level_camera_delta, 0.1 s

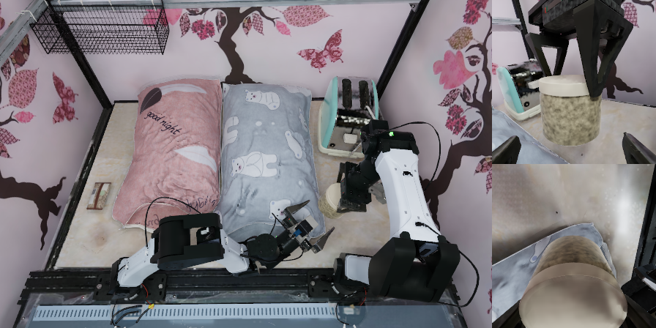R 247 692 367, -22 97 5, -17 1 -99, 81. L 186 732 325, 79 -15 59, 61 18 -77, 93. Camera 869, -1 82 57, 100 2 0

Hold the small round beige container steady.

R500500500500500500460 L523514518499501505501
